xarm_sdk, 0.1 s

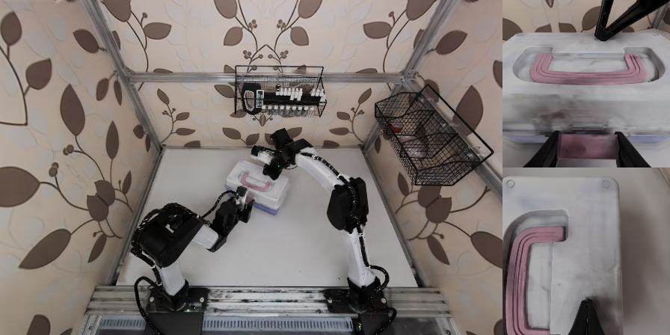R 458 -6 144, 25 45 -86, 89 -46 1, 0. L 352 73 94, 84 -44 -33, -47 -88 0, 49. Camera -127 45 885, 64 1 -77, 1 -100 -1
right.set_servo_cartesian([457.6, -5.6, 143.6, 179.1, -31.1, 63.3])
right.set_gripper_position(0)
left.set_servo_cartesian([351.6, 72.6, 93.9, -179.7, -70.9, -28.2])
left.set_gripper_position(448)

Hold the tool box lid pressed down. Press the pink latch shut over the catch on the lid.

right.set_servo_cartesian([452.1, -8.4, 133.8, 180.6, -29.3, 62.6])
left.set_servo_cartesian([352.1, 72.3, 93.3, -179.8, -62.4, -28.5])
left.set_gripper_position(350)
